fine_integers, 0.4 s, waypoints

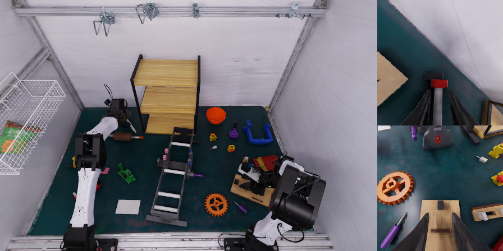R 247 -313 46, 28 65 -70, 91 -41 -1, 43. L 689 315 27, 76 18 -63, 52 -74 42, 35. Camera -139 -67 873, 66 0 -75, -1 -100 0
24717,-31281,4639,-21529,-13869,-8854,4323,68856,31505,2691,24902,10601,12807,3455

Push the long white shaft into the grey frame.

24699,-31259,4636,-21524,-13855,-8840,4448,67926,30167,2199,25928,10215,11315,3368
